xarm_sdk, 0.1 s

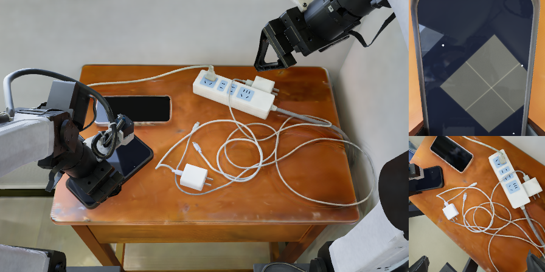R 304 -140 276, 21 40 -89, 61 -77 -20, 91. L 227 178 14, 18 -18 -97, -69 -73 0, 85. Camera -114 -1 699, 54 -3 -84, -2 -100 3
right.set_servo_cartesian([304.4, -140.0, 275.7, -167.5, -24.0, 33.5])
right.set_gripper_position(843)
left.set_servo_cartesian([227.0, 177.7, 14.4, 179.8, -14.6, -43.4])
left.set_gripper_position(784)

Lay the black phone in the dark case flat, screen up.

right.set_servo_cartesian([304.4, -140.2, 275.7, -167.5, -23.9, 33.5])
right.set_gripper_position(850)
left.set_servo_cartesian([227.3, 177.2, 12.5, 179.8, -14.7, -43.4])
left.set_gripper_position(741)
